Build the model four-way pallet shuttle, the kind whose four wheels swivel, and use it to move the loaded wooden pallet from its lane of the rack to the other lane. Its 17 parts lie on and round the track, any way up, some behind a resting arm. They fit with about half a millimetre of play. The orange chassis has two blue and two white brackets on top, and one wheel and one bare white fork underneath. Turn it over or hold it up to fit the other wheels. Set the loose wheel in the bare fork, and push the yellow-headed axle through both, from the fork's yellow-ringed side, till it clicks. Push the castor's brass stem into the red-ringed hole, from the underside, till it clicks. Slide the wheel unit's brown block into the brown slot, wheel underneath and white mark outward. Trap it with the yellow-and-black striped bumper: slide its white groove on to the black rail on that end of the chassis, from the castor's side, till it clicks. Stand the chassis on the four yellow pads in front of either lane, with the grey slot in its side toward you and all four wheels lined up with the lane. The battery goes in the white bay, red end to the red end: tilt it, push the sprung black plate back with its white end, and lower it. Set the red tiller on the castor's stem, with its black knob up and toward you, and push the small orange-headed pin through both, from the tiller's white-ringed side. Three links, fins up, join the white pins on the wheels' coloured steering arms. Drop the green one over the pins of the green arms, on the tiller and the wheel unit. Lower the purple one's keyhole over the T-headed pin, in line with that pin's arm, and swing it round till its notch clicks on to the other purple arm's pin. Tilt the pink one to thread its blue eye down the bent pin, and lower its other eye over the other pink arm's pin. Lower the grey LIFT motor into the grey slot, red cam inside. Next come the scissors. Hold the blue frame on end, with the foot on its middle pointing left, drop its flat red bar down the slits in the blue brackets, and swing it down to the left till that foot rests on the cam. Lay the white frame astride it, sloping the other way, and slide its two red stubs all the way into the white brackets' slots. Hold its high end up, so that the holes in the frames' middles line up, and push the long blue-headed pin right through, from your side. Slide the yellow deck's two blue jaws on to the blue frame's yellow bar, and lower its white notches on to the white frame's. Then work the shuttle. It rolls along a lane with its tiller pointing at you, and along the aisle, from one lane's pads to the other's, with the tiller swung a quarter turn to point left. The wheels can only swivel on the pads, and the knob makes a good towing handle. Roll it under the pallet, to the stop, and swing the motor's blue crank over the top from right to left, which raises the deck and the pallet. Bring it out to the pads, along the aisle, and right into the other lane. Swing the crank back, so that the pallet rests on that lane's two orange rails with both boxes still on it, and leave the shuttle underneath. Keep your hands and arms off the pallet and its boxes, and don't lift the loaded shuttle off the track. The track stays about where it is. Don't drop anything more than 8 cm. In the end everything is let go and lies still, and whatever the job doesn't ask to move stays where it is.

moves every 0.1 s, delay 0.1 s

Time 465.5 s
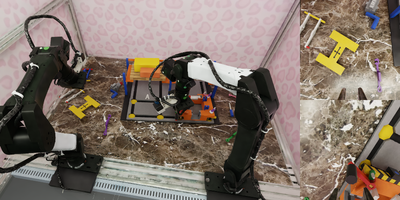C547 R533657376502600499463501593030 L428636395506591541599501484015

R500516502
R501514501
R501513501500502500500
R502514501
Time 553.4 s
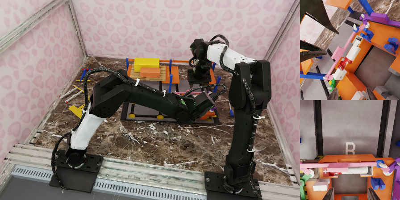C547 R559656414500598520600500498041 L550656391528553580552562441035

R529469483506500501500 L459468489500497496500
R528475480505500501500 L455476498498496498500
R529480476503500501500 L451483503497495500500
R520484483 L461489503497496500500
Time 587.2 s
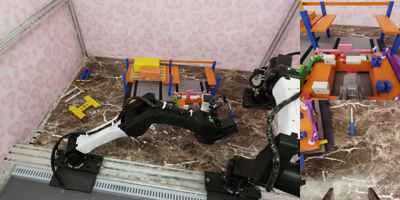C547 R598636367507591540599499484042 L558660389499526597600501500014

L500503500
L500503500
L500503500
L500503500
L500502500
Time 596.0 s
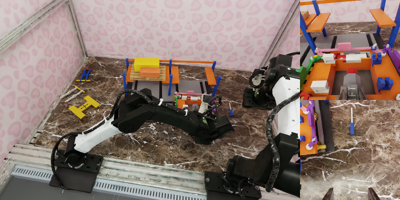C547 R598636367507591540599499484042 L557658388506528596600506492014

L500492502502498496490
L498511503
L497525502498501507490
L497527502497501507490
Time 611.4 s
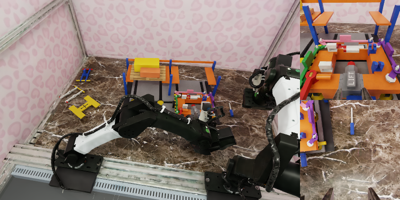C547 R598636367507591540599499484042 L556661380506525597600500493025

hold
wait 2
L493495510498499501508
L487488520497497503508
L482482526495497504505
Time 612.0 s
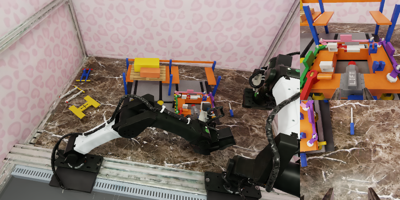C547 R598636367507591540599499484042 L555660380506525597600502493030

L479480531494497504500
L477483529493498505500
L478488525492499506500
L479491521491500507500
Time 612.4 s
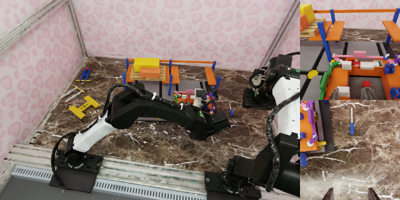C547 R598636367507591540599499484042 L548652390500527596600503499033

L478493520490500507500
L475493520490500507500
L474493520490499507500
L472493519490500506500
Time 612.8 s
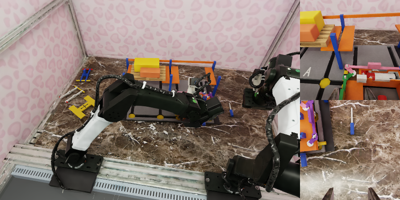C547 R598636367507591540599499484042 L540646397496533594600507502033

L472494518490500506500
L471495516490500506500
L472494515490500505500
L471496514490500505500
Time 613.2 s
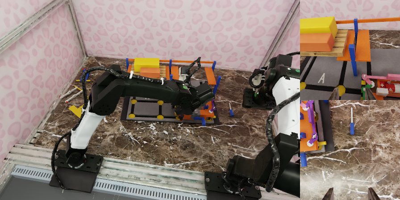C547 R598636367507591540599499484042 L530640404491538592599512505033

L470496513490500506500
L469497511490500505500
L469497510490501505500
L467499508489501505500
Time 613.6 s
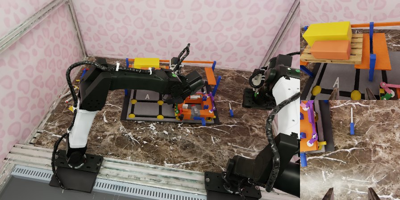C547 R598636367507591540599499484042 L519635409487543589599515507033

L468498508489501504500
L468499507489501504500
L468500505489501504500
L467502503489501504500
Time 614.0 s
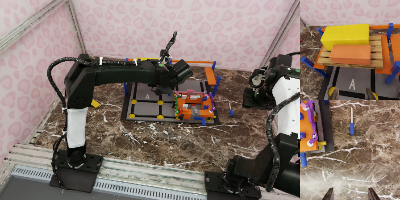C547 R598636367507591540599499484042 L507631412484549586598519508033

L467503502489501503500
L467503500489501503500
L467503499489501503500
L468504497489501503500
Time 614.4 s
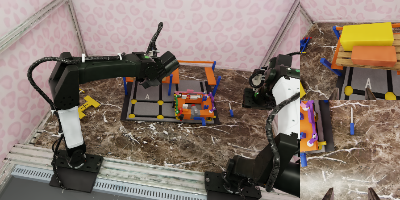C547 R598636367507591540599499484042 L494628413481554582597521509033

L467505496489501502500
L467506495489501502500
L467507494489501502500
L468507492489502501500
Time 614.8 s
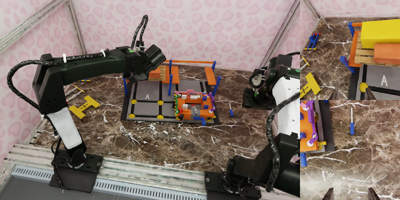C547 R598636367507591540599499484042 L481626413478559578597523510033

L469509490489502501500
L470509488489502501500
L470509488489502501500
L483511491490502501500
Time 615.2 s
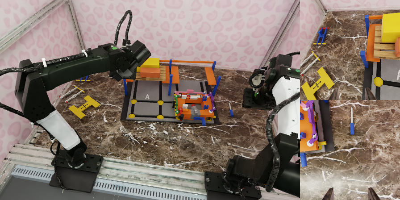C547 R598636367507591540599499484042 L469625410476564573596525510033

L485512491490502500500
L488513491491502500500
L485513490491502500500
L491510493493502499500
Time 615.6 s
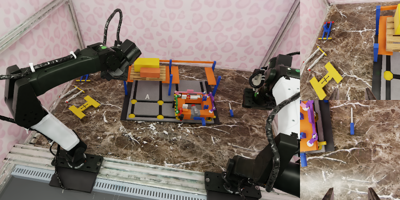C547 R598636367507591540599499484042 L461625407475567570596526509033

L495509494494502499500
L497511495494502499500
L496512495493502499500
L496510496494502499500
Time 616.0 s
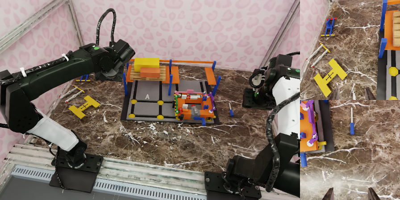C547 R598636367507591540599499484042 L457625404476569568596526508033

L498509496494502499500
L499510496494502499500
L499510497494501499500
L499510498495501499500
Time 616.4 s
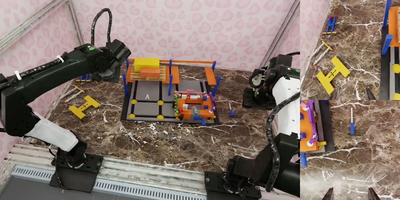C547 R598636367507591540599499484042 L454625403476570567596526507033

L502509499495501499500
L504509500496502499500
L506509501496501499500
L506508501496501498500
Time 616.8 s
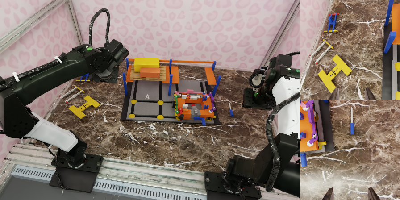C547 R598636367507591540599499484042 L453626402475571566596527507033

L506508501496501498500
L506508501497501498500
L506507502497501499500
L505506502
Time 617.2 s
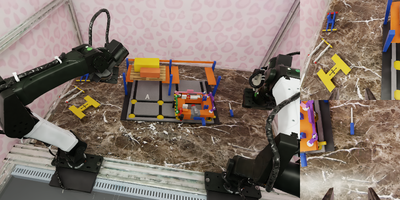C547 R598636367507591540599499484042 L453626402477572565596526506033

L504504502
L502501502
L501498501
L500498501
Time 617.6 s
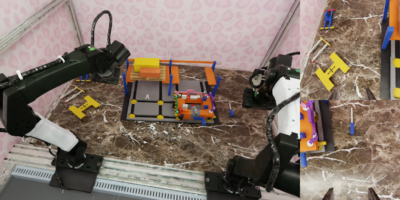C547 R598636367507591540599499484042 L454628402477574563596526505033

L501498501
L501498501
L501498501
L500498501
L500498501
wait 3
L489500494499499499500
L478502487497499499500
L472506484495499498500
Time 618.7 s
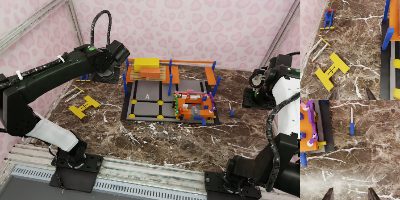C547 R598636367507591540599499484042 L453628402477574563597525506033

L472512483492501499500
L486517499491502499500
L499521514491503498500
L507522527492504497500
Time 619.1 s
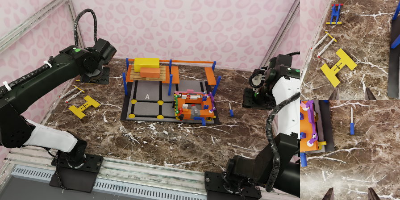C547 R598636367507591540599499484042 L444628400477576560597522509033

L511520534495505495500
L510515537498505494500
L509510540500505493500
L508508541502505493500
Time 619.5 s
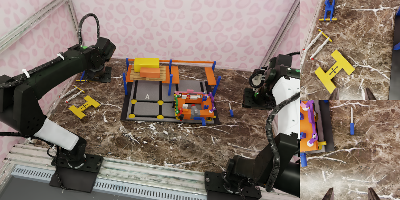C547 R598636367507591540599499484042 L444636410478582554598521508033

L506506543503505493500
L504507542503505493500
L502506543504505493500
L500506542504505493500
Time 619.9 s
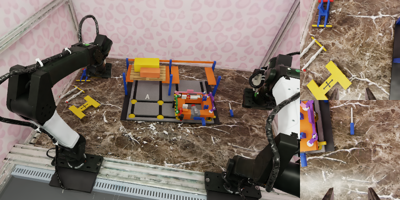C547 R598636367507591540599499484042 L443641421482583553598516507033

L499506541505505493500
L497506541505505494500
L495506541506506494500
L493507541506506495500
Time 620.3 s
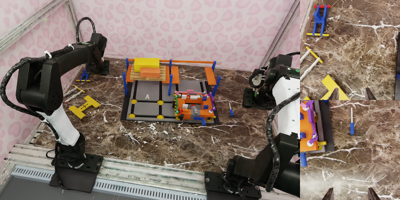C547 R598636367507591540599499484042 L439646432486584553599512507033

L491506541507506495500
L490506540507506495500
L489505539508506495500
L487505538508506496500
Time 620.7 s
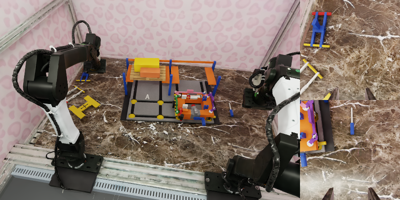C547 R598636367507591540599499484042 L433652442490583555599508506033

L486505537508506496500
L484505537509506497500
L482505536509506497500
L481505535509506497500
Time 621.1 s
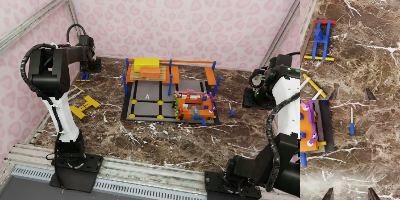C547 R598636367507591540599499484042 L426657450493582557600505505033

L480505534510506497500
L479505532510506498500
L478505531510507499500
L477504530510507499500
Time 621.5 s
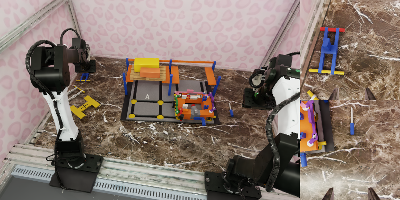C547 R598636367507591540599499484042 L417662457495579561600503505033

L479502528510507499500
L485499523510506499500
L489498520509506500500
L492496519509506500500
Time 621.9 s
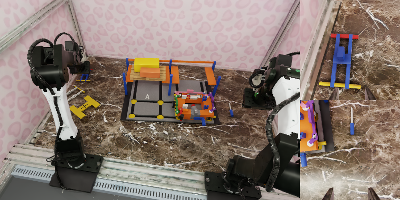C547 R598636367507591540599499484042 L408666462496577564600502503033

L492497517508505500500
L492497516507504500500
L495496514506504500500
L496495514506504500500
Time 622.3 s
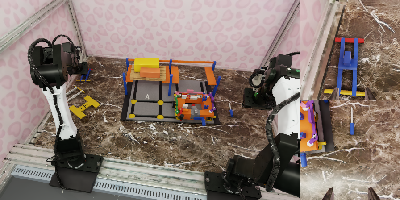C547 R598636367507591540599499484042 L405668464497575566600502502033

L496495513506504500500
L495496512506504500500
L494497512506504500500
L497496511506504500500
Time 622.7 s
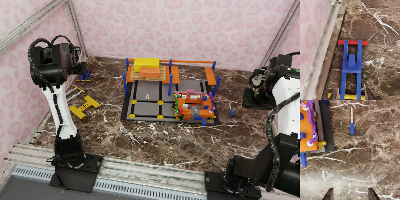C547 R598636367507591540599499484042 L403669465497574567600503501033

L500495511505504500500
L502494510505503500500
L503494509505503499500
L503494509504503499500
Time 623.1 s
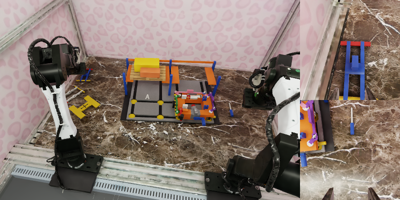C547 R598636367507591540599499484042 L401669465497573568600503501033

L503495508504503499500
L502496507503503500500
L501496505503502500500
L500497503
